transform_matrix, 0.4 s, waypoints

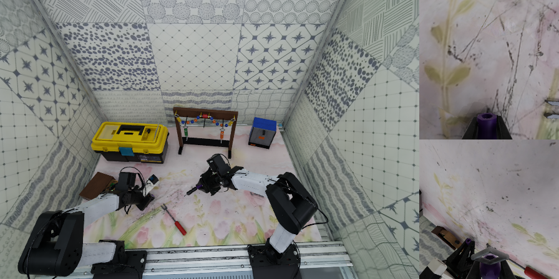R 282 -10 76, 16 63 -76, -71 -46 -53, 16. L 257 229 22, 35 -35 -87, -69 -73 1, 17. Camera -97 -28 876, 64 -4 -77, -4 -100 2
right matrix: 0.686 -0.709 0.161 0.282 -0.627 -0.465 0.625 -0.010 -0.368 -0.530 -0.764 0.076; gripper: 0.016
left matrix: 0.637 -0.686 0.351 0.257 -0.592 -0.727 -0.347 0.229 0.493 0.013 -0.870 0.022; gripper: 0.017

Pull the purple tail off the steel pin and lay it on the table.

right matrix: 0.712 -0.555 0.431 0.300 -0.640 -0.260 0.723 0.005 -0.289 -0.790 -0.540 0.100; gripper: 0.001
left matrix: 0.605 -0.705 0.369 0.264 -0.604 -0.709 -0.364 0.227 0.518 -0.003 -0.855 0.014; gripper: 0.002
